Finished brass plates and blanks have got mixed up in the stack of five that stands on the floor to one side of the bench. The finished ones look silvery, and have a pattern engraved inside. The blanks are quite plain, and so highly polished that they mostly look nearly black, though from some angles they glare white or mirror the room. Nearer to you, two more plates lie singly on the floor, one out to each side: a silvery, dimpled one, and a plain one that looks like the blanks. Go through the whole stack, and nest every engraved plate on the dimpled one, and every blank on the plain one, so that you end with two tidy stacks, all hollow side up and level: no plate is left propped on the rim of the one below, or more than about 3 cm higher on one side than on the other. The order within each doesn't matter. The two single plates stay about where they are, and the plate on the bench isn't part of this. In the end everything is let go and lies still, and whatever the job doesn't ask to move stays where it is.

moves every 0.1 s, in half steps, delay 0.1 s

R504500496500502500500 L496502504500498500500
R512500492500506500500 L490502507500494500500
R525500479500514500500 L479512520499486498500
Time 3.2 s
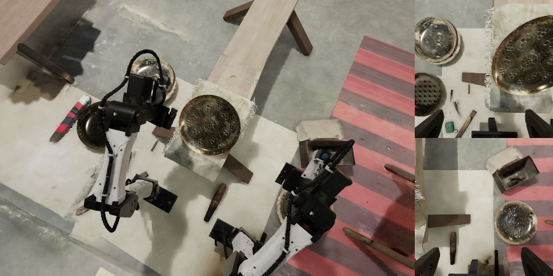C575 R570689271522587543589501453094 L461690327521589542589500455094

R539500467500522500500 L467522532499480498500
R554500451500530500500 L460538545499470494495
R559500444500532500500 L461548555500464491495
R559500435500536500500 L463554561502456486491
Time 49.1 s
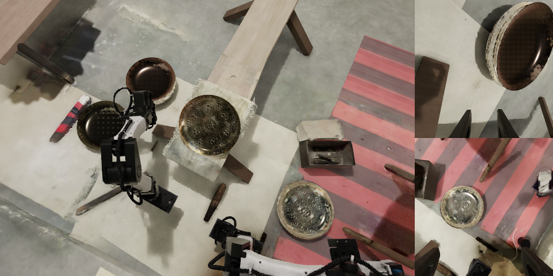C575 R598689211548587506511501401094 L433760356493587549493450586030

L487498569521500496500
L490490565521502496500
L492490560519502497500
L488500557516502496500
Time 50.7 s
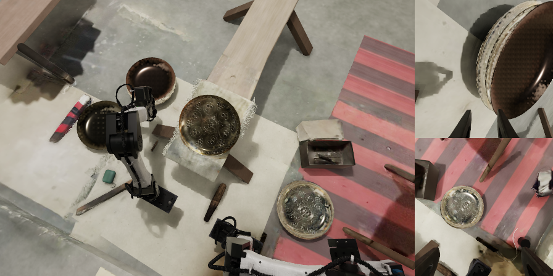C575 R598689211548587506511501401094 L428775370492585552491447584030

L499478521509502496500
L499478521509502496500
L499478521509502496500
L500478518509502496500
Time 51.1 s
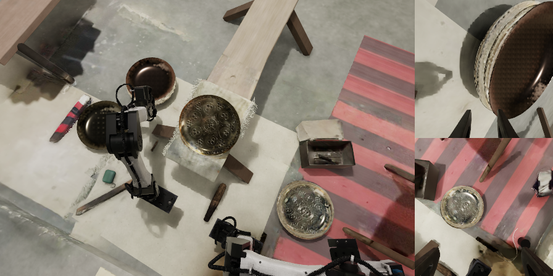C575 R598689211548587506511501401094 L428775371492585553491447584030

L499478516509502496500
L499478516509502496500
L499478516509502496500
L499478516509502496500
L499478516509502496500
L501480515509502496500
L501480515507502496500
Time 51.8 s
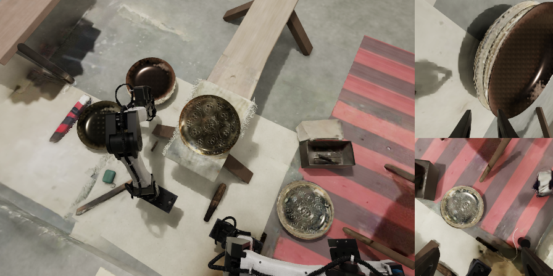C575 R598689211548587506511501401094 L428774371492584553490446584030

L502482513506502499500
L501484511506502499500
L502486508
L501486506
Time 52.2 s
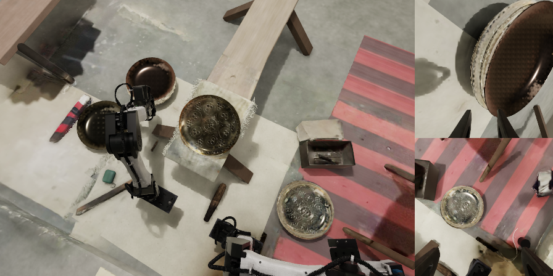C575 R598689211548587506511501401094 L428774372493583555490445583030

L501488506
L500488504
L500488504
L500488504
L500488504
L500488504
L500492509
L501496511
L501506520
L500514527504502500500
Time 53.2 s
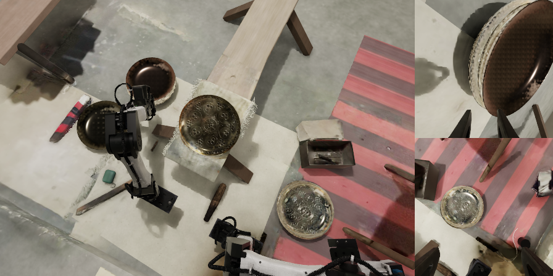C575 R598689211548587506511501401094 L428773373494583555490444582030

L500522527
L502528513
L502528508
L500524509
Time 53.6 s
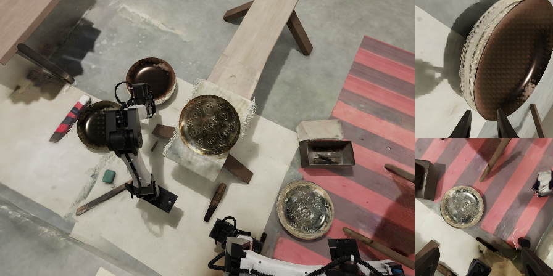C575 R598689211548587506511501401094 L428774377494581558491442581030

L500526513500500500500
L501528511
L500530509
L502526508
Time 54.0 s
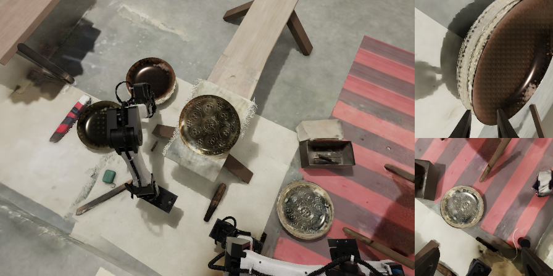C575 R598689211548587506511501401094 L427776378494581558491441581030

L501520506
L501514502
L502514499
L502516499
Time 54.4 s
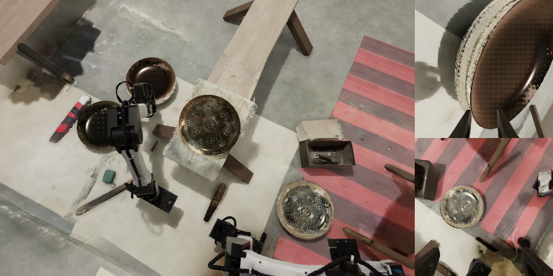C575 R598689211548587506511501401094 L427777379494581559491441580030

L502516499
L502516499
L501516497
L501516497
L503514496
L501512497
L501510497
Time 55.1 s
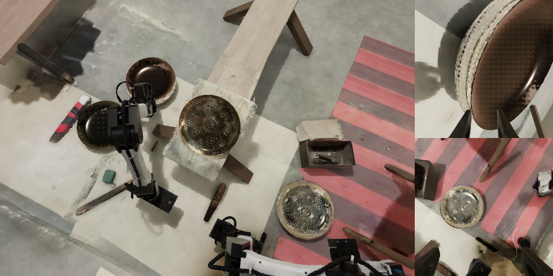C575 R598689211548587506511501401094 L427778379494581559491441580030

L501512497
L501512497
L501512497
L501512497
L501512497
L501510497
L502504499
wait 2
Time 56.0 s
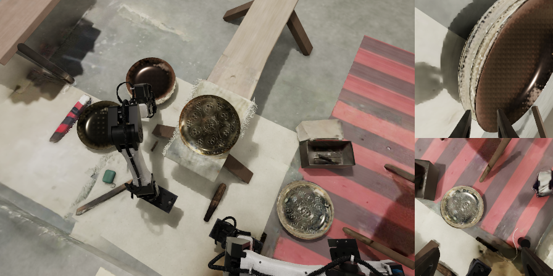C575 R598689211548587506511501401094 L427779379494582558491442581030

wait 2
L500508500
L501514502496500502500
L501518502496500502492
L501518502496500502492
L499516498498500501488
L499514498498500501493
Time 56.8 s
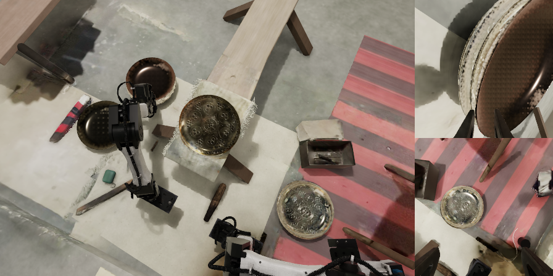C575 R598689211548587506511501401094 L427781380494582557491443582021

L500510500501500502489
L501506502501500502493
L500506504
L499508507
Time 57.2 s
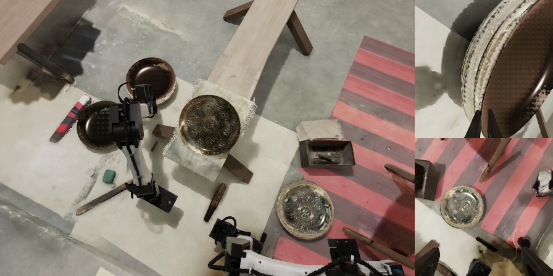C575 R598689211548587506511501401094 L427783380494582556491443582008

L499510507
L499510507
L498506505
L499504503
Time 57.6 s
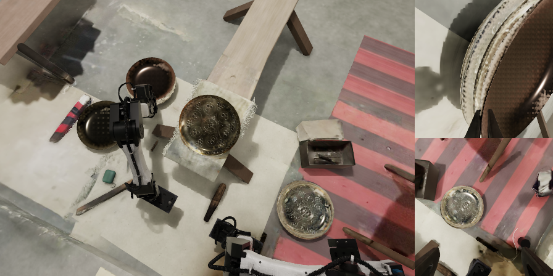C575 R598689211548587506511501401094 L427784380494582557491443582008

L501502502501500502492
L501502502501500502492
L500500504
hold
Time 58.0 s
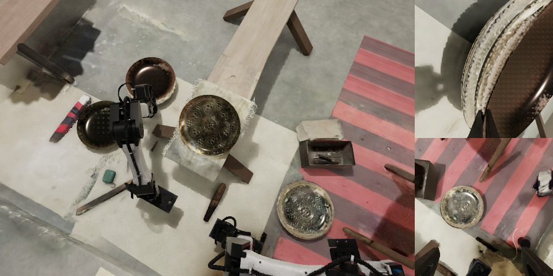C575 R598689211548587506511501401094 L427785380494583556488444582004

L504500503500506504500
L504500503500506504498
L504500503500506504498
L504500503500506504498
L505500502500506504498
L505500502500506504498
L505500502500506504498
L504500503500506504498
L504500503500506504498
L505500502500506504498
L503500501500506504498
L504498503500506504498
L504498503500506504498
L505500502500506504498
L504500500500506504498
L505498502500506504498
L503500501500506504498
L504500500500506504498
L505498502500506504498
L505500502500506504498
L504500500500506504498
L504500503500506504498
L504500503500506504498
L505498502500506504498
L504500500500506504498
L505498502500506504498
L498462519507504505498
L488378553525502505498
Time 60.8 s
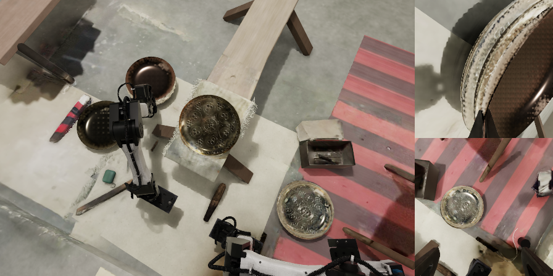C575 R598689211548587506511501401094 L426785380494582556487443581003

L477292579543500505498
L481298574543502505498
L485312577547500504499
L482294594559496502499
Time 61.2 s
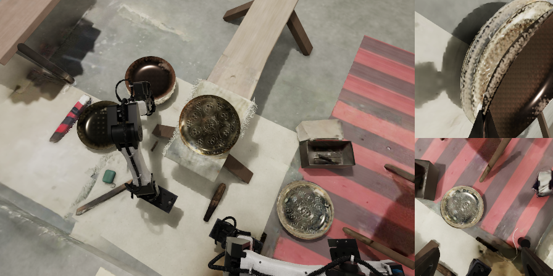C575 R598689211548587506511501401094 L426779380493584554491446584003

L482318589555494499499
L484330580553494498499
L484340580553494498499
L483346578550494497499
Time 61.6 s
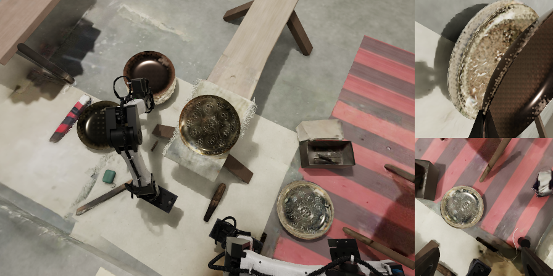C575 R598689211548587506511501401094 L425774381493583556493444582003

L485348577550492497499
L484348580552492496499
L483346582553492498499
L484344584555492497499
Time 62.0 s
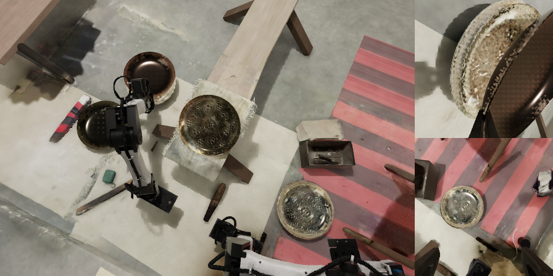C575 R598689211548587506511501401094 L425774381493583555493445583003

L483344582555492497499
L466346575555488497499
L421352548553478498499
L360360507552464496499
L302370454551448499499
L333376470550454502499
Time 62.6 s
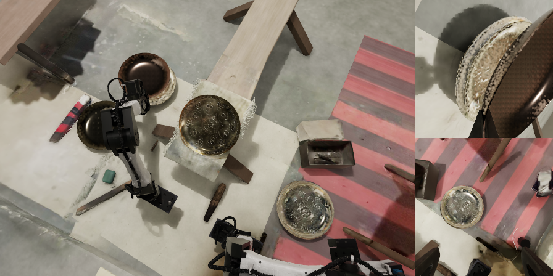C575 R598689211548587506511501401094 L417773376491583555486445582003

L327388445550448506499
L335392426552448510499
L343396391554446509499
L345396383553442512499
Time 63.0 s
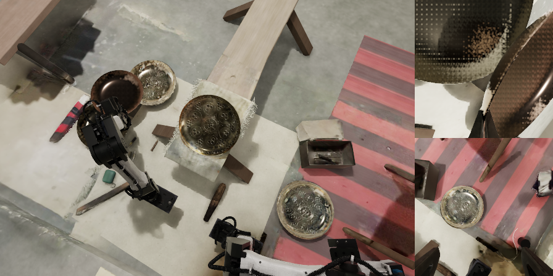C575 R598689211548587506511501401094 L395775357480585549466447578003

L364398407552448519499
L402394464551464526499
L434390524550484529499
L447386560550494529499
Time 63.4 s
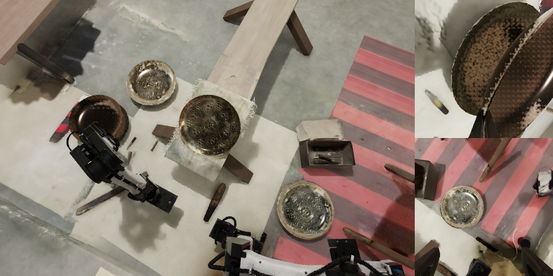C575 R598689211548587506511501401094 L379777327469586541442449564003

L445386570550496529499
L446386567548496530499
L447388564546496529499
L448390562545496527499
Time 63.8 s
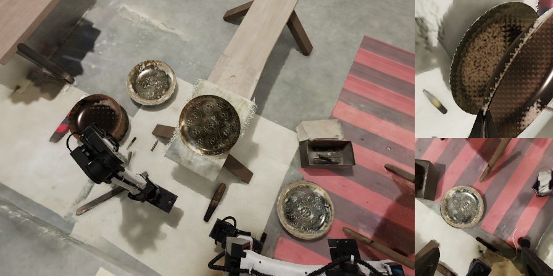C575 R598689211548587506511501401094 L379777327469585542443447563003

L449392559545494527499
L450392561545494527499
L449392559545494527499
L447392560545494527499
L452416555541494524499
L455438554538494521499
L456464551538494521499
L458490546537494520499
L461504542536494518499
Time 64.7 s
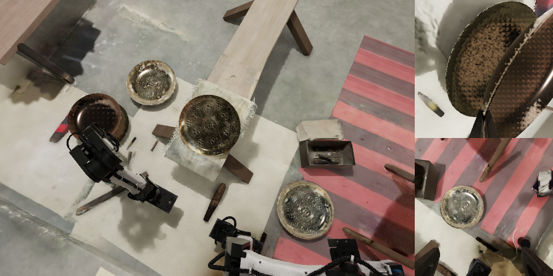C575 R598689211548587506511501401094 L378777328467584544444446562003

L459500543537494520499
L451486554540494522499
L442476563543494528499
L440460564542494526499
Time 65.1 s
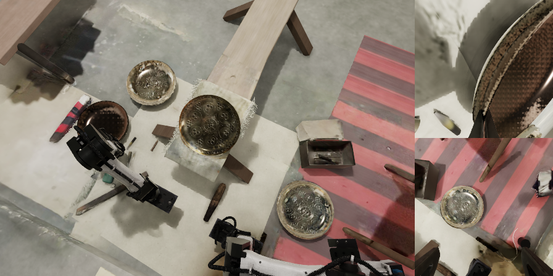C575 R598689211548587506511501401094 L381792326471586541442450564002

L447456555538494521499
L462460539529494513499
L472466530522492509499
L473466527521492507499
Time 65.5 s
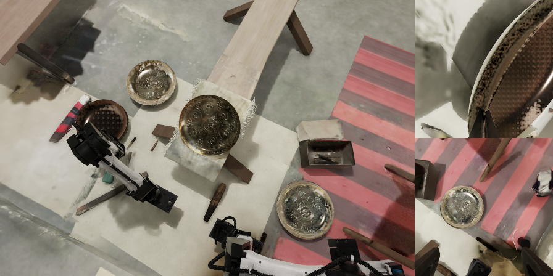C575 R598689211548587506511501401094 L380794328468583545444445562002

L479470520518492504499
L483474515515492504499
L486478512513492500499
L488480508513492498499
L490482507511492499499
L495484503510492497499
L497486499507492496499
L501488497506492495499
L501488497506492495499
L501488497506492495499
L501488497506492495499
L501488497506492495499
L501488497506492495499
L501488497506492495499
L501490497504492496499
L499490498504494496499
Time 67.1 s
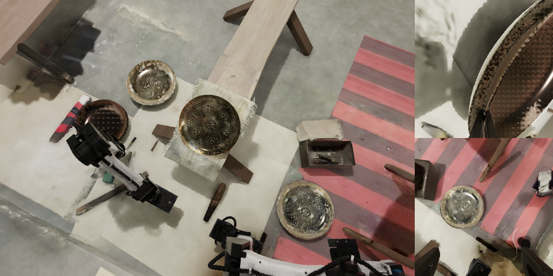C575 R598689211548587506511501401094 L380794327468583545443445561002

L497492499504494498499
L497492499504494498499
L497492499504494498499
L497492499504494498499
L497492499504494498499
L497492499504494498499
L496494500
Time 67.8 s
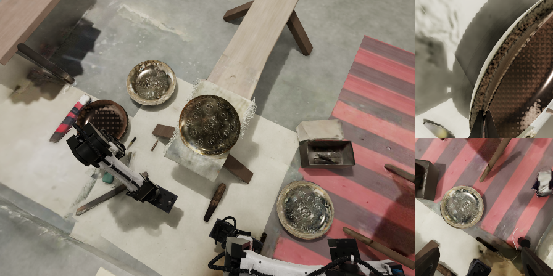C575 R598689211548587506511501401094 L380794327469584545441446560002

L494494501
L494496501
L493496499
L493496499
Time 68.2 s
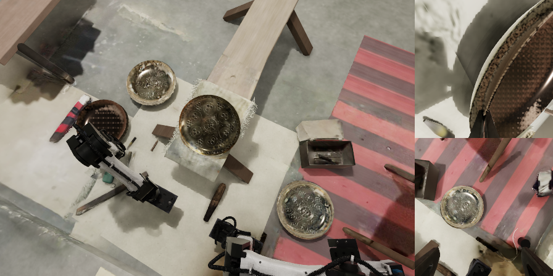C575 R598689211548587506511501401094 L381793327469584546440446559002

L493496499
L493496499
L494496501
L493496499
L494498501
L494498501
L513510489494504496514
L530524479487508491513
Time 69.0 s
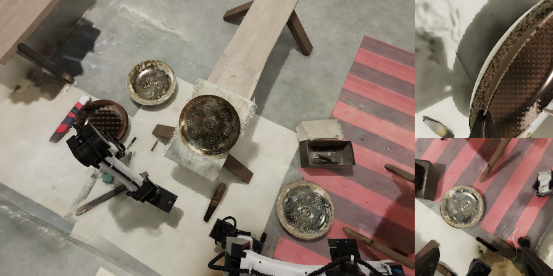C575 R598689211548587506511501401094 L381793327469583546440446559002

L530522479487508491516
L532526475484510490506
L534516470485510492510
L540510464484508490507
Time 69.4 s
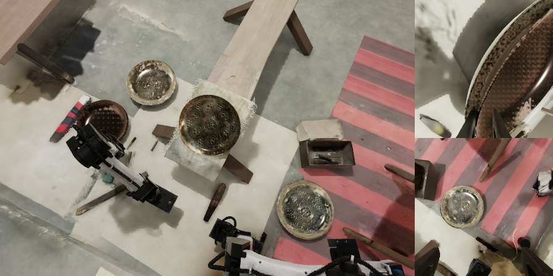C575 R598689211548587506511501401094 L380792328469583547440445558020

L547496454482508491508
L546486453484510490500
L553472467485514492500
L562468480483520493500
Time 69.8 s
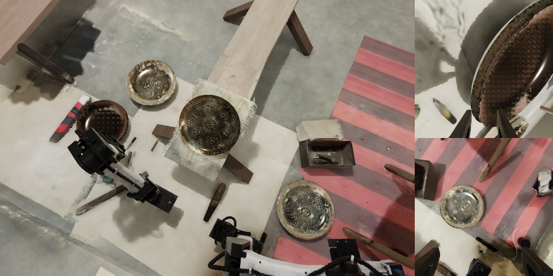C575 R598689211548588506511501401094 L383786324469583547439445557030

L576476504481530494500
L584488521479536493500
L586504529477538494500
L576506536478536496500
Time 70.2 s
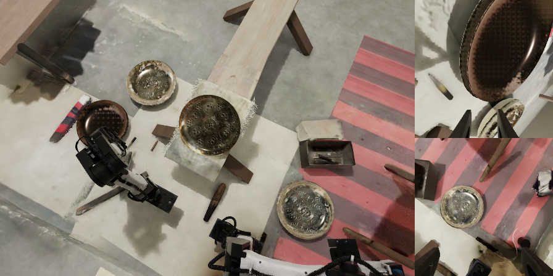C575 R598689211548588506511501401094 L390776328473582551446443562030

L564498546482534500500
L556492555487532504500
L555492553486530507500
L555494551487528509500
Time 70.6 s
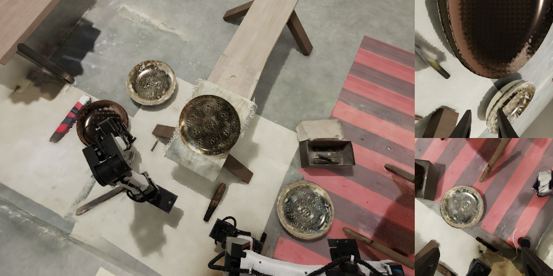C575 R598689211548588506511501401094 L399774336481583553454445570030

L554496549487526509500
L552496550487526511500
L552500550487524511500
L555504551486524512500
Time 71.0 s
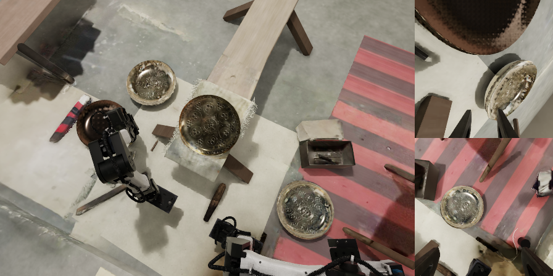C575 R598689211548588506511501401094 L407770347486581557466442574030

L555512548485522510500
L557522547483522511500
L557536543480522510500
L556542541480520510500
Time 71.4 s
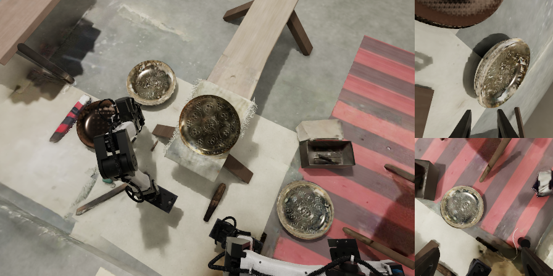C575 R598689211548588506511501401094 L417764359490578561478438575030

L538544523482516509500
L530548521482512509500
L525554519482510509500
L526554525483512511500
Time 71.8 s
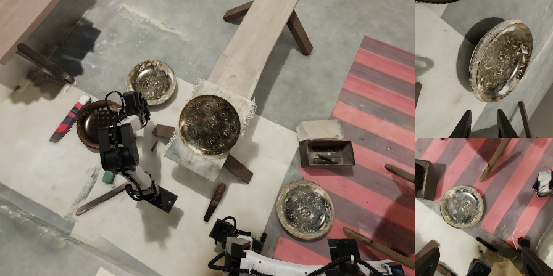C575 R598689211548588506511501401094 L423765366494579561483438577030

L526550521485512510500
L518550513485510510500
L510550511487508509500
L507552510487506509500
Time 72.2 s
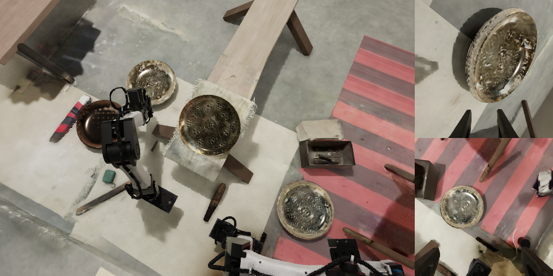C575 R598689211548588506511501401094 L426767369495579561485439578030

L509552509487508509500
L509548513489508510500
L510546515490508512500
L510542515492508511500
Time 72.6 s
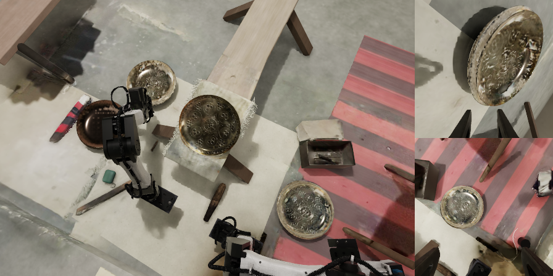C575 R598689211548587506511501401094 L426770371496581559485441579030

L508538512492508511500
L506534508492506511500
L505532506492506511500
L505532506492506511500
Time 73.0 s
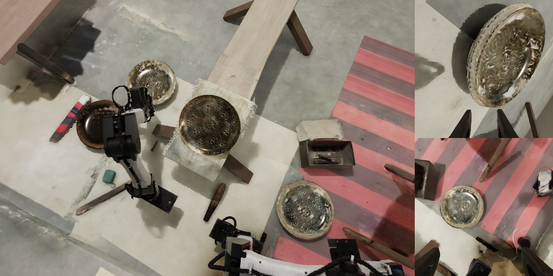C575 R598689211548587506511501401094 L427771372496581559486441580030

L506534504491506509500
L506534504491506509500
L506534504491506509500
L506534504491506509500
L506534504491506509500
L507530501493506508500
L503522496495506507500
L499508498498504505500
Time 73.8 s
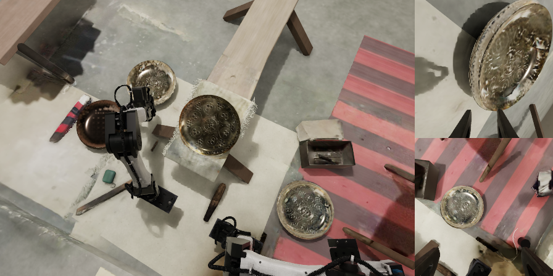C575 R598689211548587506511501401094 L428774373495582557487443581030

L498504501498504505500
L498504501
L498504501
L499504498
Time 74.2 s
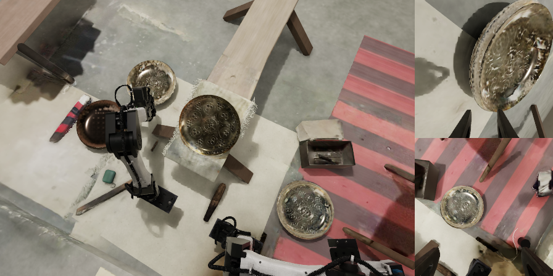C575 R598689211548587506511501401094 L428775373494582557489443581030

L499506498
L499506498
L501506497
L501506497
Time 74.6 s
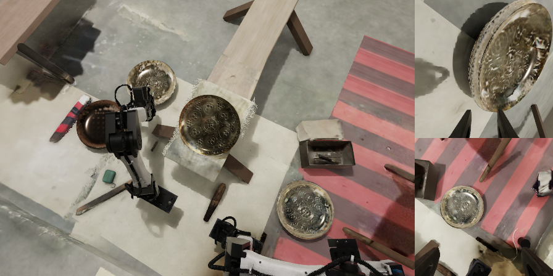C575 R598689211548587506511501401094 L428775373494582557490443582030

L500506496
L500506496
L500506496
L500506496
L500506496
L499508498
L500512500
L499518507
L497522517
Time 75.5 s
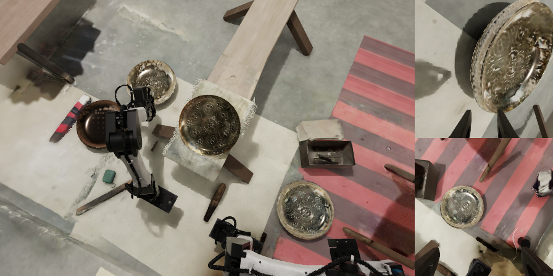C575 R598689211548588506511501401094 L427776372494583556491444582030

L497524526
L496524529
L496524529
L496522529
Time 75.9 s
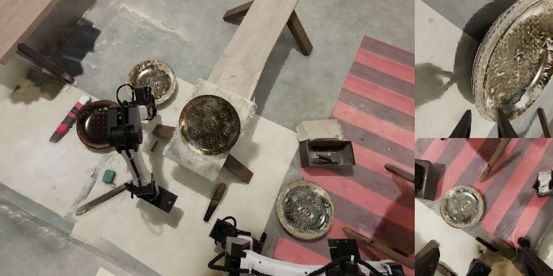C575 R598689211548588506511501401094 L427781375494584554491446583030

L497520526504500498493
L496518524504500500493
L496514520504500500490
L497514517504500498494
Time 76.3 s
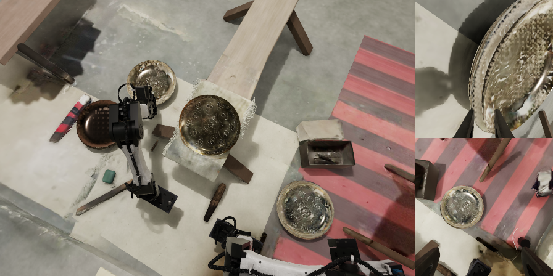C575 R598689211548588506511501401094 L427785378494584554491445583024

L497510513504500498488
L499508512504500498491
L499510507502500499495
L499510507
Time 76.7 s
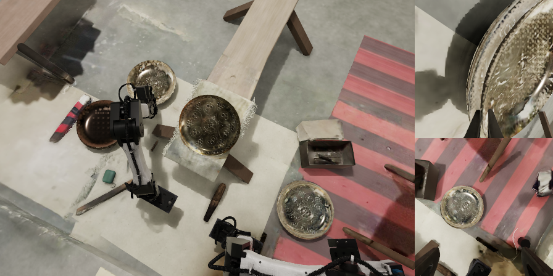C575 R598689211548588506511501401094 L427787380494583555491445583009

L498508510
L498508510
L499506507
L500504504
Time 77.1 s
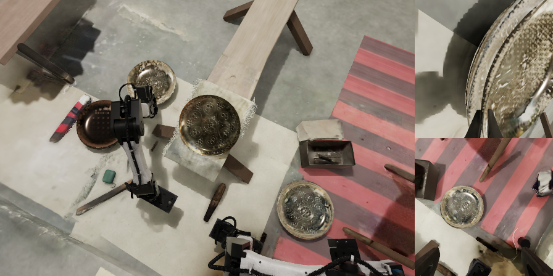C575 R598689211548588506511501401094 L427789380494583555491445583008

L499502503502500499493
L499500503502500499493
hold
L496504496499492494500
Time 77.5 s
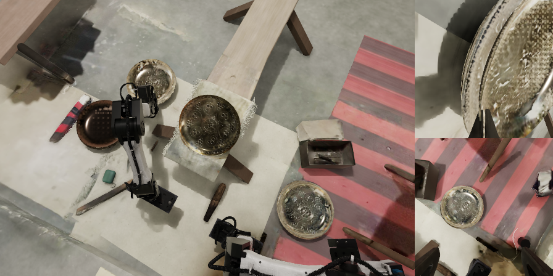C575 R598689211548588506511501401094 L428789381494583556495444583003

L496504496499494494500
L496504496499494494500
L493476513511494495499
L492448529521494496499
L490426543528494497499
L488406557535494498499
L489406555535494498499
L489408555535494498499
L489408555535494498499
L489408555535494498499
L489408555535494498499
L489408555535494498499
L489408555535494498499
L489412555533496499499
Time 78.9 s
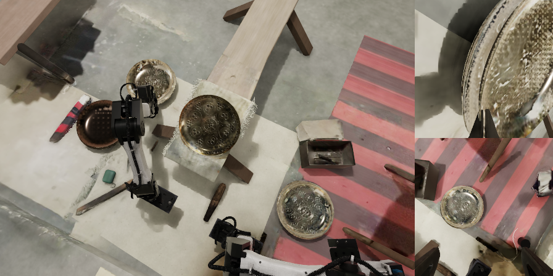C575 R598689211548588506511501401094 L428788381494583556493444582002

L489418555532498502499
L490428552530500503499
L492432551528500502499
L492434551529500504499
